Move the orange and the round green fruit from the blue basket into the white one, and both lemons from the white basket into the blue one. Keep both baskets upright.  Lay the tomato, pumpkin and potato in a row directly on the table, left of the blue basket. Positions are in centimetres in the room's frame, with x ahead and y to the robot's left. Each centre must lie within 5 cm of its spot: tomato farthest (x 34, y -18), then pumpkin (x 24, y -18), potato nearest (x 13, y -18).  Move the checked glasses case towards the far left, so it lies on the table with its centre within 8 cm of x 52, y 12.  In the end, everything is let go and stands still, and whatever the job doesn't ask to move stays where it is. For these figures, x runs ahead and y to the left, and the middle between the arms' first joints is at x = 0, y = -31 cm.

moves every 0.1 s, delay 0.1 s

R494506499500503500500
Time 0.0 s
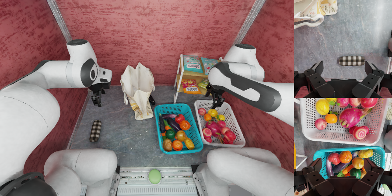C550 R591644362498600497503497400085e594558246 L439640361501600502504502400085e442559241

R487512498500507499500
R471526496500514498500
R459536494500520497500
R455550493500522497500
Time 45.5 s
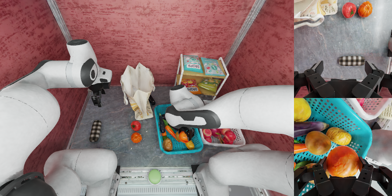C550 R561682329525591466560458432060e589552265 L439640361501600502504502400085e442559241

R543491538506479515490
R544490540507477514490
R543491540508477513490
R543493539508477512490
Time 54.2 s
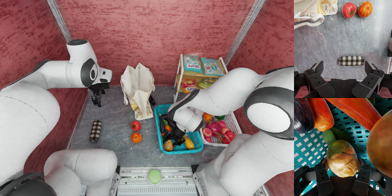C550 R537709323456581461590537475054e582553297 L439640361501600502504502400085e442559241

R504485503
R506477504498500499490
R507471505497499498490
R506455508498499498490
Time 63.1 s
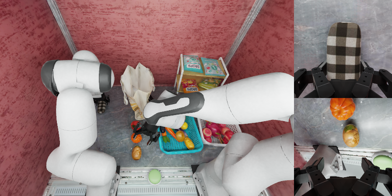C550 R493677316456581461590537475076e590551283 L409715406495599490401494485059e443572333

L499498500
hold
hold
hold
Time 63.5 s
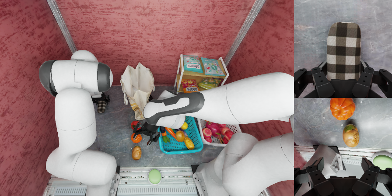C550 R493677316456581461590537475076e590551283 L409714406495599490401494485059e442572332

hold
hold
hold
L500500500499499500526
L500500500500499500526
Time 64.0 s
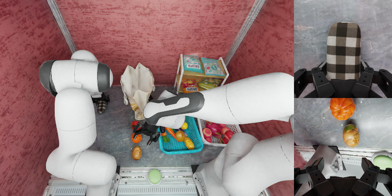C550 R493677316456581461590537475076e590551283 L409714406495599490401494485059e442572332

L500497501500500500526
L500494501500500500519
L501487500500500500510
L501482501
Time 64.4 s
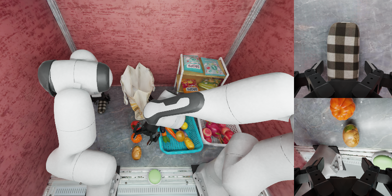C550 R493677316456581461590537475076e590551283 L409712407495599490401494485084e442571331

L501472501
L502465502
L501452502
L501445501
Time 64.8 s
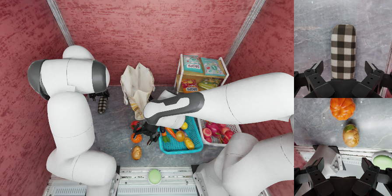C550 R493677316456581461590537475076e590551283 L409699408495599490401494485085e442566324

L500450499
L501460499
L501477499
L501484500
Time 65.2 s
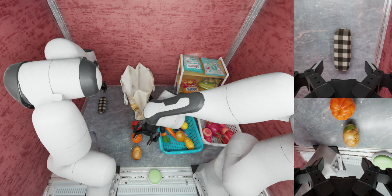C550 R493677316456581461590537475076e590551283 L409680408495599490401494485085e440559314

L500493499
hold
hold
hold
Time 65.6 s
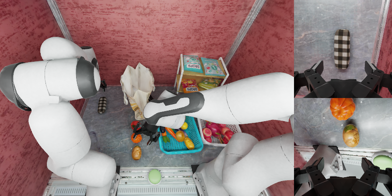C550 R493677316456581461590537475076e590551283 L409676408495599490401494485085e440558312

hold
hold
hold
hold
hold
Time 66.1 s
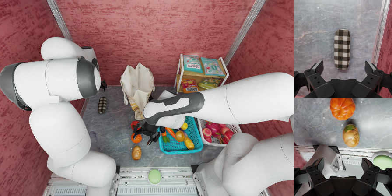C550 R493677316456581461590537475076e590551283 L409677408495599490401494485085e440558312

hold
hold
hold
hold
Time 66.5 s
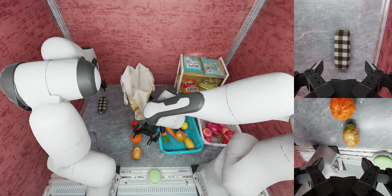C550 R493677316456581461590537475076e590551283 L409677408495599490401494485085e440558312

hold
hold
hold
hold
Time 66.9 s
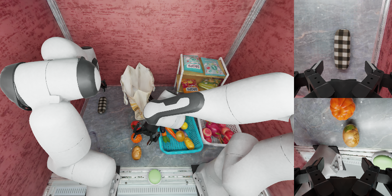C550 R493677316456581461590537475076e590551283 L409677408495599490401494485085e440558312

hold
hold
hold
hold
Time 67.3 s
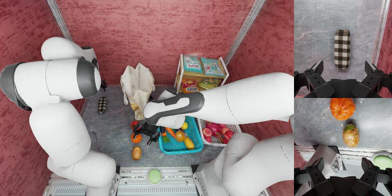C550 R493677316456581461590537475076e590551283 L409677408495599490401494485085e440558312

done
